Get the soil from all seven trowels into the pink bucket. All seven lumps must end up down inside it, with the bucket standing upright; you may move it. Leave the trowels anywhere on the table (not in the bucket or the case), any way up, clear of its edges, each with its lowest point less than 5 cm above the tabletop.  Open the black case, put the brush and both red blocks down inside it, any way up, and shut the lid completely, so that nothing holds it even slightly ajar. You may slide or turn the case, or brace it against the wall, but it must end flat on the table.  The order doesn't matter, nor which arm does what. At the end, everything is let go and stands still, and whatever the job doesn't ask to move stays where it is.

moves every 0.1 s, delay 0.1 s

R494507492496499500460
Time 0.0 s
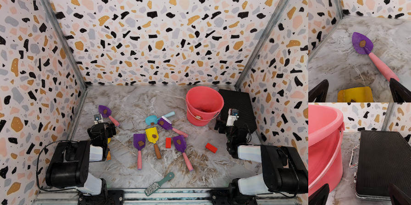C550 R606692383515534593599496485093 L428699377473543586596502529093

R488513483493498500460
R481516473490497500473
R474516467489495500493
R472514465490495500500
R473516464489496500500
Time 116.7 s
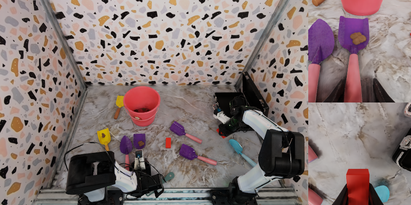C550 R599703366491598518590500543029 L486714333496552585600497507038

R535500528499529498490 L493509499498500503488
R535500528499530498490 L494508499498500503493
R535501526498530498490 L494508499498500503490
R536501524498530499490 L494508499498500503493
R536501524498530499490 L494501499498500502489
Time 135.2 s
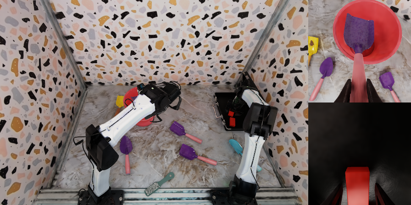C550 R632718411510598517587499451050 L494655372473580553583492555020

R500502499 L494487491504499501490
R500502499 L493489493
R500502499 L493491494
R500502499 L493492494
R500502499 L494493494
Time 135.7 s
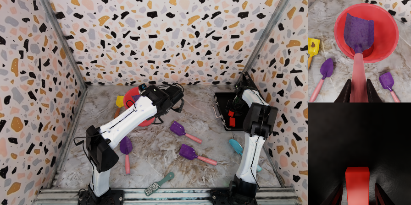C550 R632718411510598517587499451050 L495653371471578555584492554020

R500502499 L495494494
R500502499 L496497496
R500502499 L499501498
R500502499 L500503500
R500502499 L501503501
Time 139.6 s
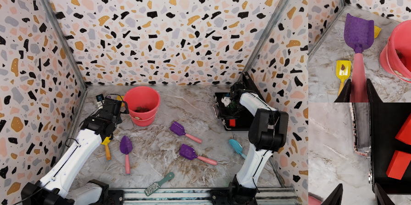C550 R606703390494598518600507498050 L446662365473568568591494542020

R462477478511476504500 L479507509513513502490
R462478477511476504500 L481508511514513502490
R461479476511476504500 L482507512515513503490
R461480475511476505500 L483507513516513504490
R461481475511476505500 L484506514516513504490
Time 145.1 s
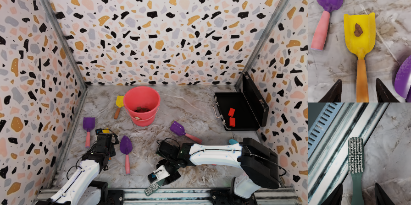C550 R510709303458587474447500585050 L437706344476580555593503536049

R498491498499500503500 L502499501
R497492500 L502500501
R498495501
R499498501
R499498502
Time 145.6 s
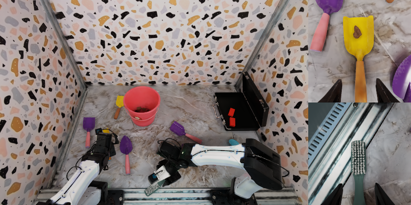C550 R510707302456586473446499584050 L437705345477579557593501536049

R499498502
R499498501
R499498501
R499499501
R499499501
R499499501
R493505503502500503500 L500502510505500500500
R488512504503500506500 L500504520511499499500
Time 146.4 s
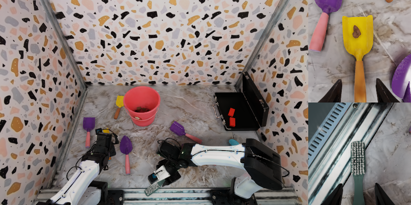C550 R509707302456585473446499584050 L437706345478579557593500536049

R490523503502500505500 L500513519509499500500
R496535499 L499519516506499500500
R504539496499500497500 L498519509503499500500
R507536494498500495500 L497517504500499501500
R506526495499500495500 L497510502500499501500
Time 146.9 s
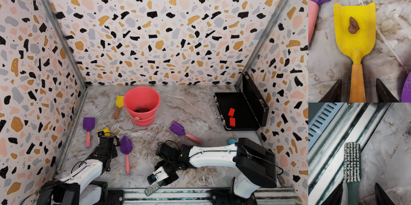C550 R507713303452584474446495584050 L437715347478579558593500536049

R507521495499500495500 L497507500499499501500
R508519495499500496482 L496504499499499501481
R508518495499500496482 L496503498499499501481
R508517496499500496484 L497504498498499501483
R508516496499500496493 L498503498498500501493
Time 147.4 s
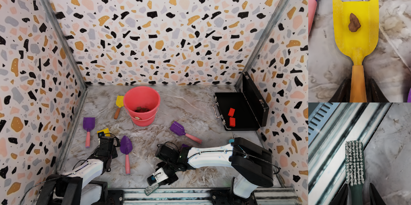C550 R507715302452584474446496584032 L437717347477578558593500537030

R508516496499500496490 L498504498498500501490
R508516496499500496493 L498504497498500501493
R507506496499500496477 L499495497498500500479
R504492498500500497480 L499487496498500500481
R505476498500500497494 L499472496498500500482
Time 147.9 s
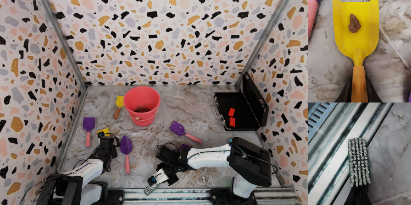C550 R508717302453584473446497584003 L437717347477579557593500537019

R504460499 L500456500499500500482
R501451500 L500450504501500500482
R501452501 L499455501
R505471499 L499476495497500501490
R508488498500501496500 L499489493496500501490
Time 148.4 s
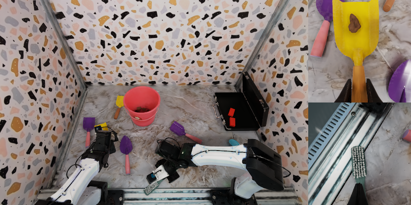C550 R507703302453584473446497584000 L437702348477578558593499537019

R508496499500501496500 L499494496
R504496500 L500491501
R502495501 L500488505503500500490
R500494502 L500487507504500500490
R499494502 L500488507504500500490
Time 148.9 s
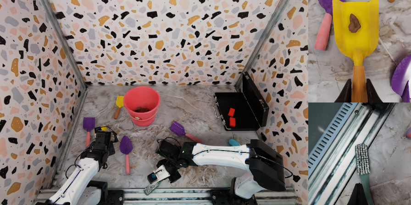C550 R509703301457586472446500584000 L437703345477581554593502537019

R498494502 L500491505503500500490
R499495501 L500496503
R499498501
hold
hold
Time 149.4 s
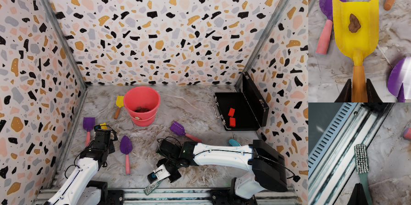C550 R509701301456586474446498584000 L437700346477580556593501537019

hold
R495505501500497501540 L502496494496498500490
R490509501500494502540 L504493488491497500490
R486514501500492503529 L509481489489495500490
R485519501500492502505 L512474491488494499490
R488517499500492502500 L510476490489493500490
R488515499500493503500 L508476491490492500490
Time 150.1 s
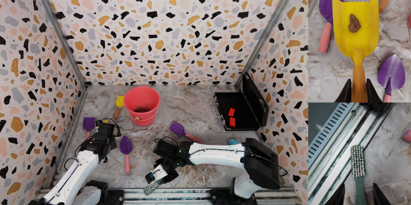C550 R506704302457586473444497583043 L441693347478583552593501537019

R488514498500493504500 L508477491490492500490
R488516498499494504500 L510473495490493500490
R490514497499495503500 L507479495492494500490
R493516496498496503500 L507479496493494500490
R495518496498496502500 L509479496493494500490
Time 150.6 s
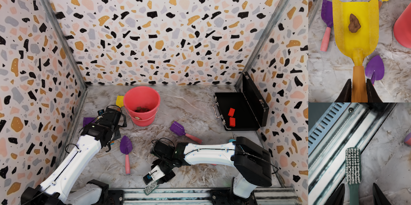C550 R503708303456586473441495580044 L447677350479586546591500541019

R497523495498496501500 L513473501494494500490
R500524494497496500500 L509479501495494500490
R504524492497497498494 L509481501495494500490
R507523492496497498494 L511482502494494500490
R508524491496497497500 L515478506495494499490
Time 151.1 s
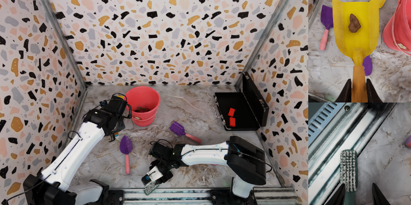C550 R501712304454585473440493580042 L453666353481587545590497544019

R511525491496497495500 L516480507496494499490
R514527491496498494500 L514485505495494499490
R516527492497498493494 L518488506494494499490
R516527492497498493494 L523489509493494498490
R516527494498498492500 L517495505493495498490
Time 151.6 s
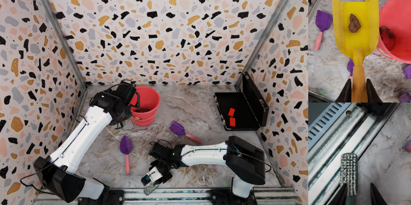C550 R500712303452583471439493579036 L462654360484588544588493547019

R516527495498499492489 L520501506493494498490
R516527495498499492489 L523505507493494497490
R516527496499499492495 L521506507494495497490
R516526497500499492488 L526512510494495496490
R516526497500499492488 L528516510493494496490
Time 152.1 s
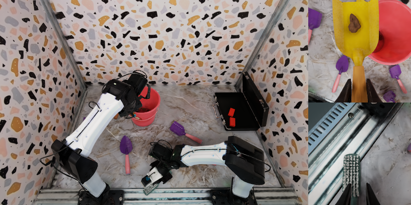C550 R499712301452582468438494579020 L473650368487590542585488551019

R516526498500499492493 L522514508494495497490
R516519500501500492489 L526518508492496496490
R516513500501500491489 L528519507491496494490
R516499501502500491500 L533520512489497488490
R515483501502500492500 L534525514485499483490
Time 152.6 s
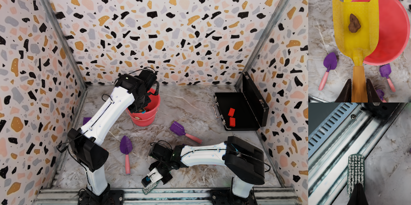C550 R500712300453582467438495578000 L484653374493592539582483555019

R515471501501500493500 L528526511482500479490
R510458500501500497500 L521525511481500477490
R504463501 L514523509481500476490
R503475500 L514522508481502475490
R505490499 L516521508482503474490
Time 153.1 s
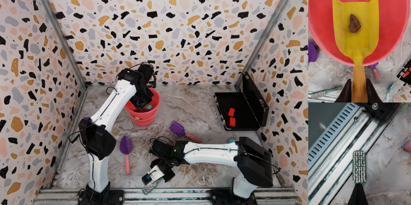C550 R503704301458585469438498579000 L491659381514596525576474560019

R505495500 L517521508482504474490
R502494501 L517520508481504474490
R500493501 L517519508481504473490
R499493501 L515519507481503474490
R498493501 L513520505481503474490
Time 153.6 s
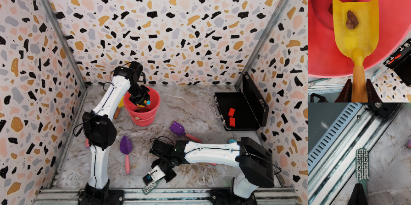C550 R504703300460586469438500579000 L494666388545589507565462566019

R498494501 L510518505484502479490
R498496501 L507517504487502484490
R499498500 L507511498490502489490
L507506494492502492490
L504503491494502497490
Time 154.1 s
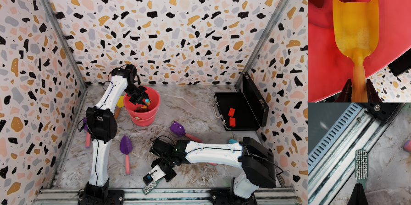C550 R504701300459586469438498578000 L495672393560580498558458570019

L501504491496501501490
L497502489499500509490
L493501486503499516490
L490494481506498521490
L490485476509498523490
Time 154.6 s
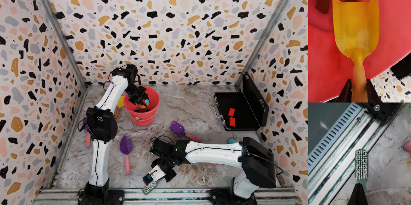C550 R504701300459586469438498578000 L494673394555583500561460569019

L489479476511498524490
L486480477512497525490
L485485478511496526490
L484489478510496527490
L485490480509496525490
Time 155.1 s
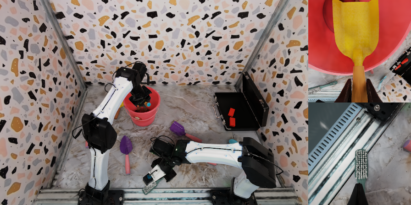C550 R504701301459586469438498578000 L492664385527595516573468561019

L484491481508496523490
L483494482506495520490
L484495483505496517490
L486496485504496514490
L488496486503497513490
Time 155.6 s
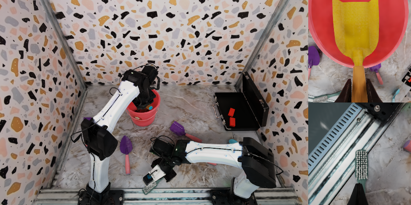C550 R504701300459585469438498578000 L491659381506596529579478557019

L489496486503497512490
L490496485502498511490
L491495484503498511490
L490497486501498509490
L489499488500497507490
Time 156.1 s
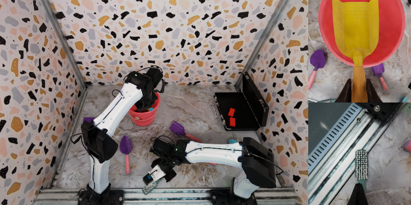C550 R504701300459585469438498578000 L491657379496594535581482556019

L489501491499497505490
L489502492498497504490
L490502491498498504490
L491502491498498504490
L492501493499498503490
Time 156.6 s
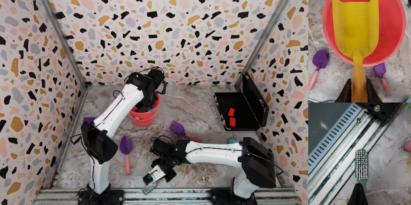C550 R504701300459585469438498578000 L491657378493593536581484557019

L495500495
L498500497
hold
hold
hold
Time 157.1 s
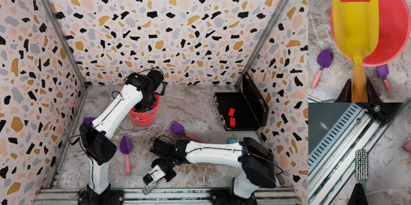C550 R504701300459585469438498578000 L488656376491593535580486558019

hold
R494507504501500502540
R489513508502500504540
R489522508501500503528
R494533506
R500541502
R504541499499500496500
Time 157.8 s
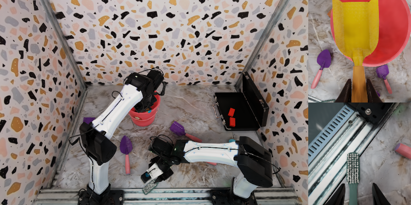C550 R500704303454584471439494579042 L488656376491593535580486558019

R503535498499499497500
R502528498
R504526497499499497500
R506525496499499496500
R507526496499499496500
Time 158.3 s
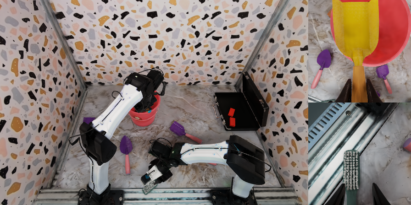C550 R500711303454584471439494579042 L488656376491593535580486558019

R508526495498499495500
R509524495498500495500
R510525495498500494500
R513527495498500493500
R513527495499500492492
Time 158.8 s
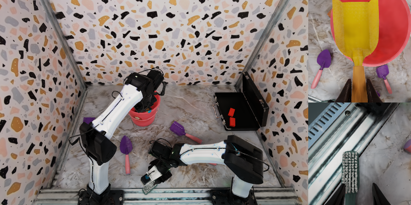C550 R499712303453583470438493579042 L488656376491593535580486558019

R514527496499500492492
R514527496499500492461
R514527498500501492465
R514526498500501492487
R514525498500501491500
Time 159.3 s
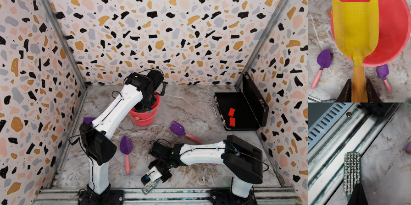C550 R499712303452582468438494578000 L488656376491593535580486558019

R515525499500501491500
R515525499500501491500
R515525499500501491500
R515525499500501491500
R515525499500501491500
R515525499500501491500
R515525499500501491500
R515525499500501491500
R515525499500501491500
R515525498500501491500
R515516498500501491500 L493498499501502500490
R516507498500501491500 L487495497502504501490
R515499499500501491530 L476488492504506502490
R515490499501501491530 L468477491507507501490
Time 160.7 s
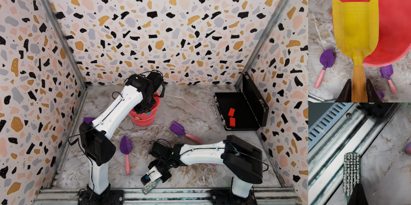C550 R499712303452582468438494578005 L487659374489594533582490557019

R513487499501501492540 L462472492510507501490
R509484500501500495537 L462474494512508501490
R503485501501500498527 L464486497512509502490
R502489501502500499509 L466495500513510503490
R502493500 L470506502513510504490
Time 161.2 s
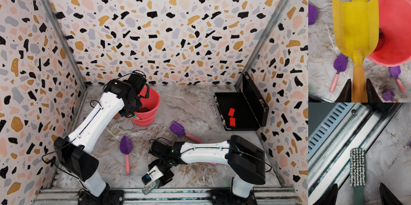C550 R502709302459585468438500579066 L471654368490591540585488550019

R501493501 L473511504513510504490
R500493502 L477515505513510504490
R500493502 L479517507513510504490
R499494502 L482520508513510504490
R498496501 L484521509514509504490
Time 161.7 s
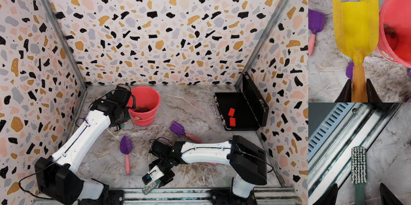C550 R503708302459586469439500579066 L459666363488588546591491541019

R499498501 L486521511514509503490
R500500500 L487521512514509503490
L487520513514509502490
L488520513514509502490
L489520513514510502490
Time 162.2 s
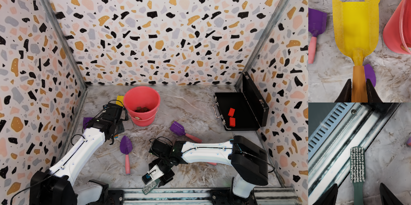C550 R503708303459586469439499579066 L451682360486585551594495533019

L490519514515510503490
L490518515515510503490
L489517516516510503490
L489517517515509503490
L489517516515508503490
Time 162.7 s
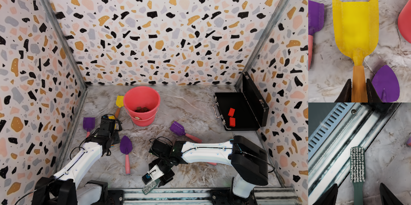C550 R503708303459586469439499579066 L444698357487582556597499525019

L493514517514507503490
L495514517513506502490
L498515517510505501490
L500517515508503500490
L501515510504503500490
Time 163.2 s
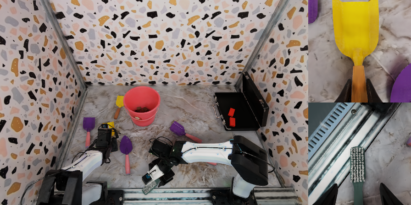C550 R503708303459586469439499579066 L440712355487580559598501521019

L501513505502502499490
L501503508503502499490
L501500507503501499490
L502500505502501499532
L502500504502501499532
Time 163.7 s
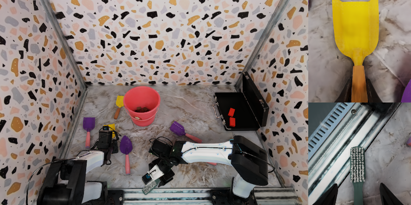C550 R503708303459586469439499579066 L440717355487580558598502520022

L502500504502501499525
L502500504
L502499503
L501499502
L501492501
